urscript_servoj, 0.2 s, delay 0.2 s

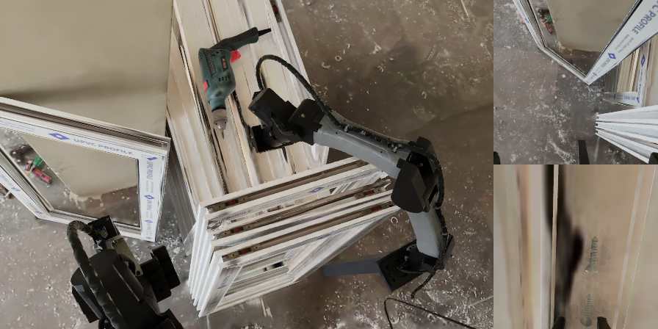R joints 30 137 112 -53 0 37, 445 -57 621, 19 10 -98, -12 -99 -13, 21. L joints 12 76 98 -83 6 10, 276 350 921, 50 -1 -86, 0 -100 1, 93. Camera 225 317 1612, 17 -30 -94, -43 -88 21
servoj([0.5181, 2.3843, 1.9517, -0.9204, 0.0065, 0.6474]) # right
rq_move(197) # right
servoj([0.2131, 1.3244, 1.7152, -1.4451, 0.1090, 0.1774]) # left
rq_move(0) # left

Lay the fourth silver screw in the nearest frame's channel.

servoj([0.5121, 2.3912, 1.9296, -0.8990, 0.0078, 0.6551]) # right
rq_move(209) # right
